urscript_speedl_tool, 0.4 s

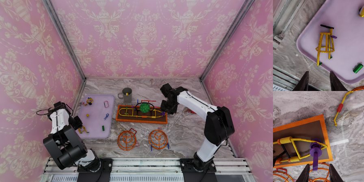R 202 766 428, -6 99 9, 94 8 -32, 35. L -388 784 310, -1 100 4, 75 -2 66, 37. Camera 882, 0 78 63, 100 0 0

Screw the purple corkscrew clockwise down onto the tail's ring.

speedl(in_tool([-0.001, 0.002, 0.028, 0.00, 0.01, 0.01]), a=5) # right
rq_move(175) # right
speedl(in_tool([0.001, 0.000, 0.000, 0.00, 0.01, 0.00]), a=5) # left
rq_move(153) # left
